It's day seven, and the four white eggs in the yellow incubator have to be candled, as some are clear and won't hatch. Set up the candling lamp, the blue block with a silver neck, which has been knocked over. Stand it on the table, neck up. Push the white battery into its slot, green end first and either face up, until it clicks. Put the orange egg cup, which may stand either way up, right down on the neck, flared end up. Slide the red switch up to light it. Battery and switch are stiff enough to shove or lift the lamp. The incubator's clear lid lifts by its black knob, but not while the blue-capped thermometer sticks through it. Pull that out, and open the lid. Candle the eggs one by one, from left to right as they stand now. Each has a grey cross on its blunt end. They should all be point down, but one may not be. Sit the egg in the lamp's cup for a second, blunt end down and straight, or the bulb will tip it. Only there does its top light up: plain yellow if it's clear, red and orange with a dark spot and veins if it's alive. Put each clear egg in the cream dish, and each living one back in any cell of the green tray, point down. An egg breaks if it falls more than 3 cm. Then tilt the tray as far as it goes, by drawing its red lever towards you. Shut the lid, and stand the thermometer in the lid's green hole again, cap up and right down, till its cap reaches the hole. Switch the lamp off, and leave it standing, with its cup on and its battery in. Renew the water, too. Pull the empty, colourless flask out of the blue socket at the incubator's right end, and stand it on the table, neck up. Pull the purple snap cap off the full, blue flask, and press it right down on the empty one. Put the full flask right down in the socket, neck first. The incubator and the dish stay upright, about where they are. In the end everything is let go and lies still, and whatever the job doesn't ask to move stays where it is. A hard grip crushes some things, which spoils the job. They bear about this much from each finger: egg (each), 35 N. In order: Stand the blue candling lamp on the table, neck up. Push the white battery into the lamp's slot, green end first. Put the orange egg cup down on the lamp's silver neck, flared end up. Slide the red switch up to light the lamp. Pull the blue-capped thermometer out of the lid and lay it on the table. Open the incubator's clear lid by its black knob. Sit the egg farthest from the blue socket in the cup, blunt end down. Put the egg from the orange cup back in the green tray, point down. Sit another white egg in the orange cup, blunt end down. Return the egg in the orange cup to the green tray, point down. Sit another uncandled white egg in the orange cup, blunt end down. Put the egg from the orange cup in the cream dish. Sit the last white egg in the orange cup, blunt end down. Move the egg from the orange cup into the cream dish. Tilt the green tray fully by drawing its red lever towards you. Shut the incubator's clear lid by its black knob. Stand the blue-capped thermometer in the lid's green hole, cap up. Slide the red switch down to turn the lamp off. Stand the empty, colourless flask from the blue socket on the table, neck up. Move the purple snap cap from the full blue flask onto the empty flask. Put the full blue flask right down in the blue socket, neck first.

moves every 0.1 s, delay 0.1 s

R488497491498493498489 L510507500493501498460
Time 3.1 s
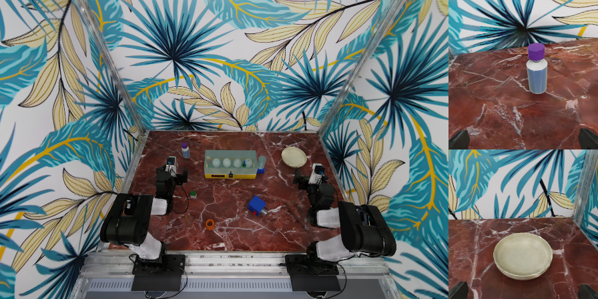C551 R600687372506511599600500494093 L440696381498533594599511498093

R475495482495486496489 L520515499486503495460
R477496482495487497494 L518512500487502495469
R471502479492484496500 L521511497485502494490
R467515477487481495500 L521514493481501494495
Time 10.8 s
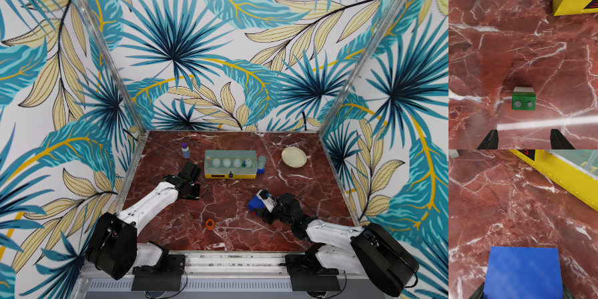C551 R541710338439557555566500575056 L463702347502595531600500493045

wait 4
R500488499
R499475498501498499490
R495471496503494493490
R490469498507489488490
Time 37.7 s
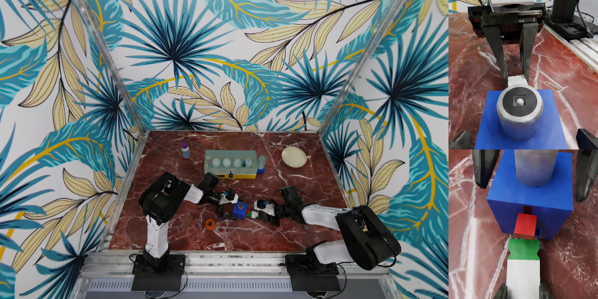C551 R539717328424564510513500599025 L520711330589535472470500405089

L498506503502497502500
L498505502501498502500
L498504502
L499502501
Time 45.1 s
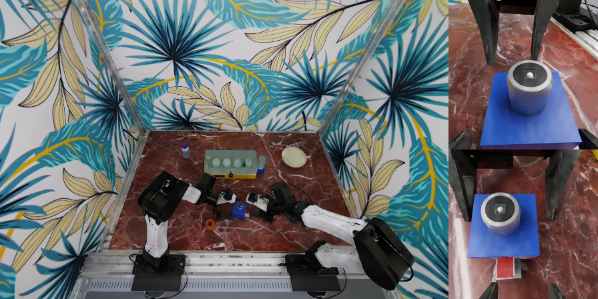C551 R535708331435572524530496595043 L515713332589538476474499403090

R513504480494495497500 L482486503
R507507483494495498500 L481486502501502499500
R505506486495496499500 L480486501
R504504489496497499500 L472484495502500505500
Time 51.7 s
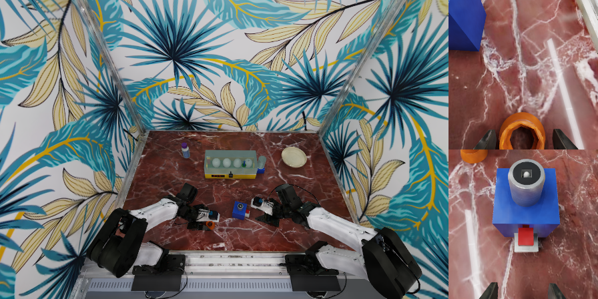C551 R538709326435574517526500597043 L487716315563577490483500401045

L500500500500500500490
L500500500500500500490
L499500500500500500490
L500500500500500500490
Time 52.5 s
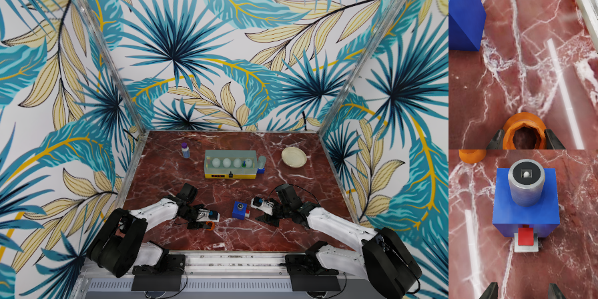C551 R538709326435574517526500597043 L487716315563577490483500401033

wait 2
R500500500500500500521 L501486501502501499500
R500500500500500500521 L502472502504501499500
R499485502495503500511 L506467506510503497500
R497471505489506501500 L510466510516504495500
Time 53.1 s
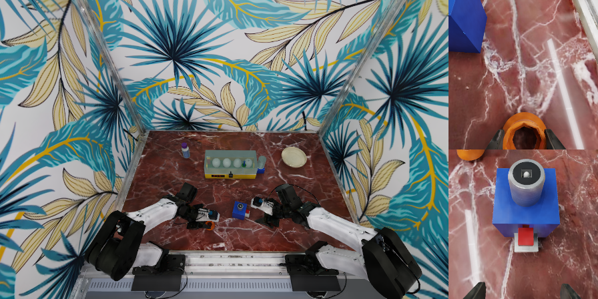C551 R538709326436575517526501597063 L488711316564576492483504402033

R496462507487508501500 L509476508515504495500
R496458505484510502500 L510481510517504495500
R497462498479511501500 L512482513520505494500
R499472493479509500500 L512485512520505495500
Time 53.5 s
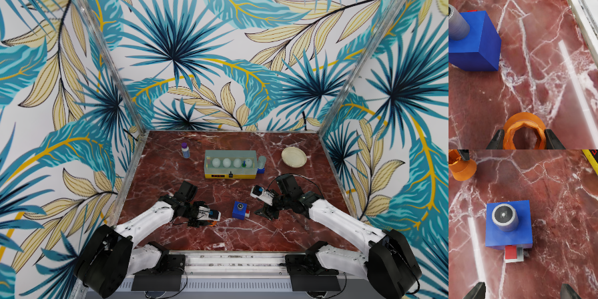C551 R537695331436575517535509593063 L490705318567574500480518404033

R498469494477511501500 L513484514522505494500
R498467495475512501500 L514483516525506493500
R498474494479510501500 L511485514521505494500
R497472496479511501500 L513482516523505493500
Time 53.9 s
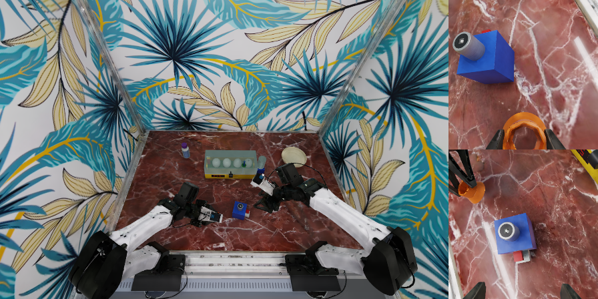C551 R535684334437577512545524586063 L493702320571570509476535409033

R498472494476512500500 L514480517526506492500
R496467498474514500500 L517478518529507491500
R495464500473515501500 L518475519531507490500
R496469497472516500500 L519473520533507490500
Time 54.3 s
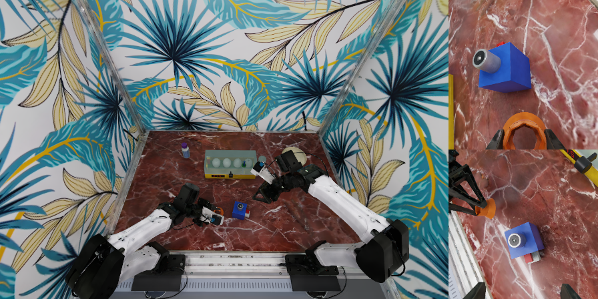C551 R534674337438578506555538574063 L497700323575563518474553420033

R497474496471517500500 L519472521534507489500
R496478495471517499500 L519471521534507489500
R496480496471517499500 L520470521535507489500
R496483497472517498500 L520470520534507490500
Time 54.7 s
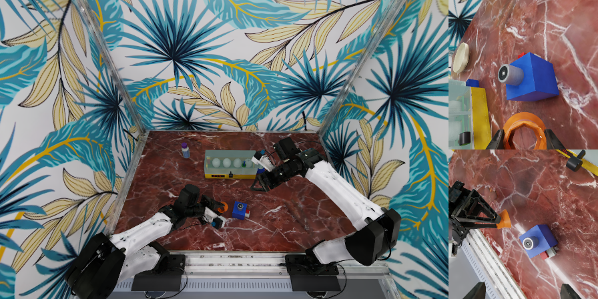C551 R533667339439579498567552553063 L502696327582551527474574438033

R496486498472517498500 L520471519534507490500
R496490498472517498500 L519470519535507489500
R495492498473517498500 L519470518535507489500
R495495499473517497500 L518469517536507489500
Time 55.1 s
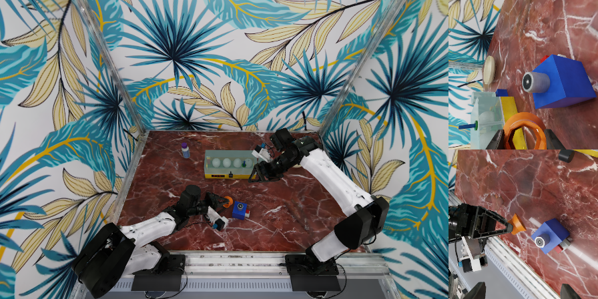C551 R531664342440579491575560528063 L506693332586539532475589461033

R495497499473518497500 L519466516536507488500
R495500500473518497500 L519465514536508488500
R495503500473518496500 L519464512536508487500
R494505501474517496500 L519463510537509487500
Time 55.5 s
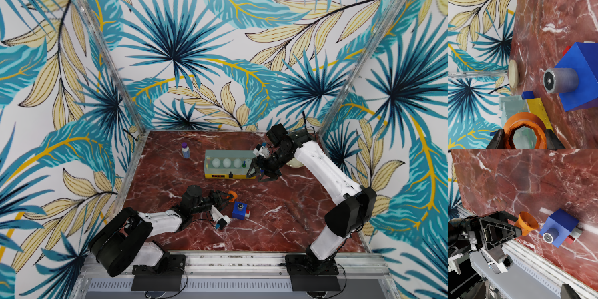C551 R530665345441579484580560501063 L511690336590525535479597486033

R494507502474517496500 L519462510537509487500
R494510502474517496500 L518460510538508487500
R494513502474517495500 L518457512538508486500
R495508499480513497500 L513461508531506488500
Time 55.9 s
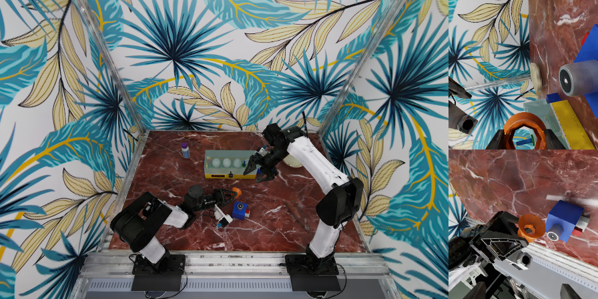C551 R528669348442578477581553476063 L516688340594510532485598513033

R493506495485509498500 L507466504523504491500
R492504492489506499500 L503472500516502493500
R492505492491504500500 L502478501511501495500
R492507492493503500500 L502481501509501495500
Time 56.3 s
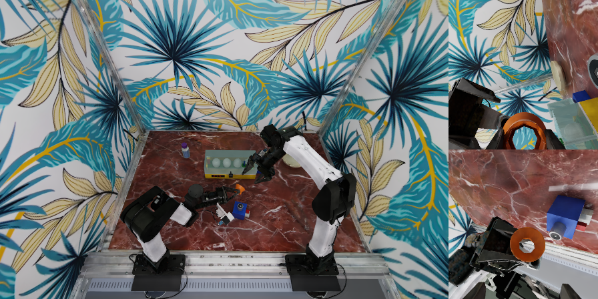C551 R527671348441577475579549464063 L518683340595501530491596527033

R491509491494501500500 L501483502507500496500
R490509490495500500500 L501486502506500496500
R490508490496500501500 L501491501504500498500
R491508490496500501500 L500494501
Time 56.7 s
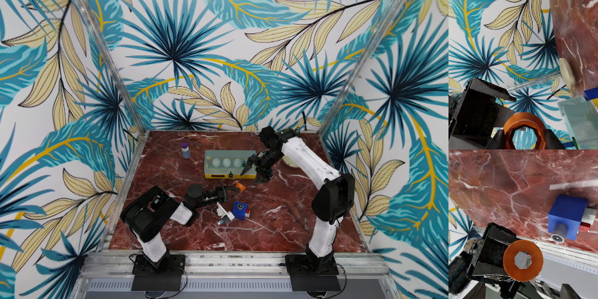C551 R525674347442577474579547461063 L518680340596496529494594532034

R492505491496499501500 L500498501
R494500492497499501500
R495498493
R496498493
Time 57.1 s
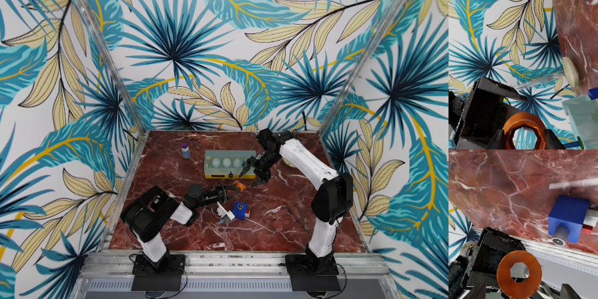C551 R524675347442577474579547461063 L518679340596496529494594533034

R496498493
R496498493
R497498493
R498499495
R500500496
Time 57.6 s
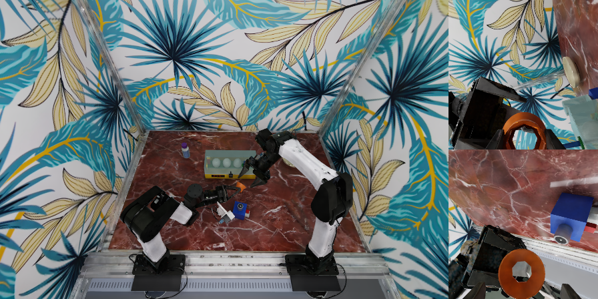C551 R523675346441576472579547461063 L518679340596495529494594533034

R501500497
R501500498
hold
hold
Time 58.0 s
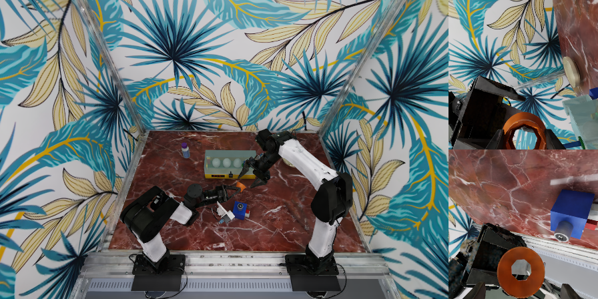C551 R523675345441575471579547460063 L518679340596496529494594533034

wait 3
R497504500
R494507499
R492509499
R494509500
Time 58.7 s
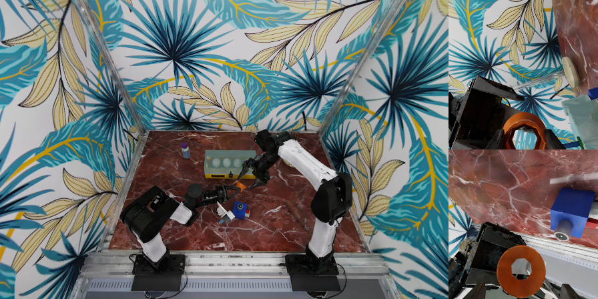C551 R522676344442575470580546460063 L518679340596496529494594533034

R494508502
R494508503
R493509502
R493510501
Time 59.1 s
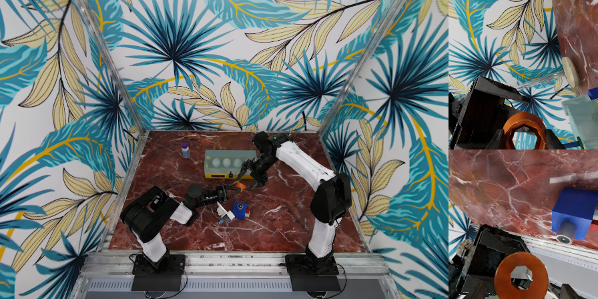C551 R520677344442575470579546460063 L518679340596496529494594533034

R495508502
R497506503
R498503504
R499503503
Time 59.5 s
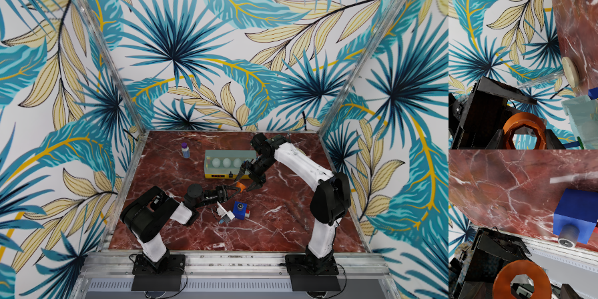C551 R519679343441575470579546460063 L518679340596496529494594533034

R499503503
R499503503
R499502502
R500502501
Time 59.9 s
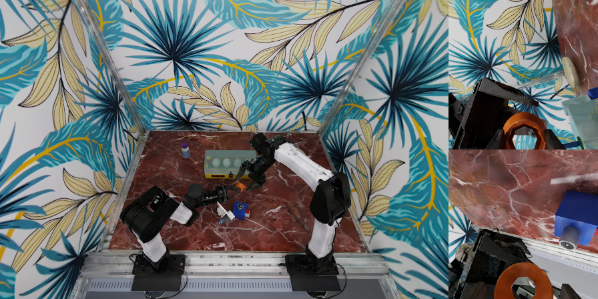C551 R519679344441575471579546460063 L518679340596496529494594533034

R500502501
hold
hold
hold
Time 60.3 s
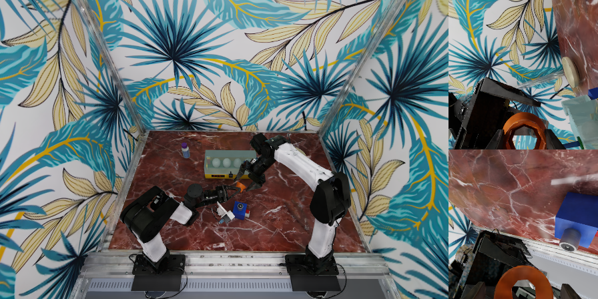C551 R519679344441575471579547460063 L518679340596496529494594533034

hold
R500500500501500500495
R500500500501500500495
R501500500500500500490
R501500500500500500490
R501499500500500500490
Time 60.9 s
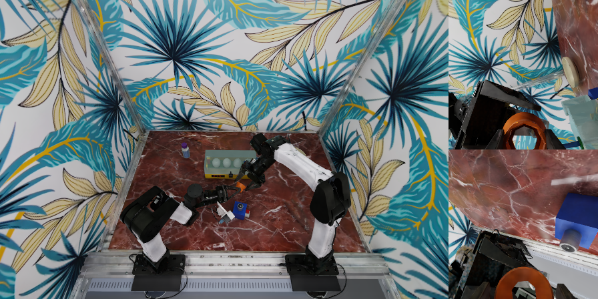C551 R519680344441575471579547460051 L518679340596496529494594533034

R501499500500500500490
R501499500500500500490
R500499500500500500490
R500499500500500500495
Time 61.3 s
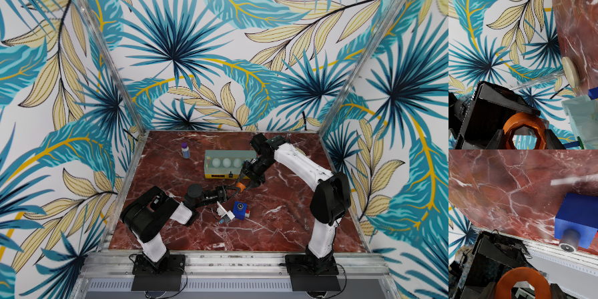C551 R519680344441576471579546460045 L518679341596496529494594533034

R500499500500500500495
R500499500500500500495
R500499500500500500505
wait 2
L500500500500500500519
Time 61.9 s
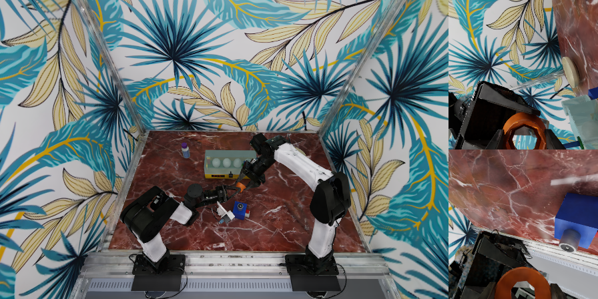C551 R519680344441576471579546460045 L518679341596496529494594533034

L500500500500500500519
L500500500500500500513
hold
hold
